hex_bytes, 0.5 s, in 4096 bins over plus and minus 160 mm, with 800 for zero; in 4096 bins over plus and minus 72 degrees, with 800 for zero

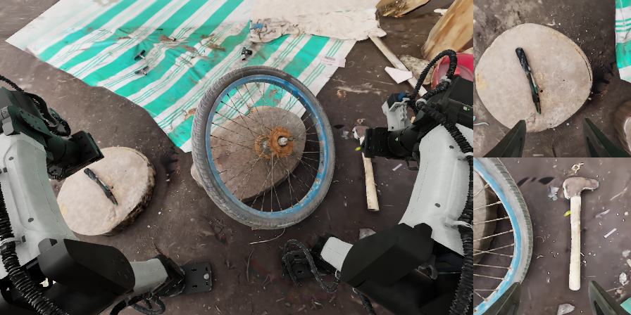R 343 514 276, 6 93 37, 99 -2 -11, 67. L -387 488 241, -17 94 29, 84 -2 55, 58. Camera 711, -3 90 44, 100 4 0

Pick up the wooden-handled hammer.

77396893E7F67EA8325D58746DF95C8467DD75376D
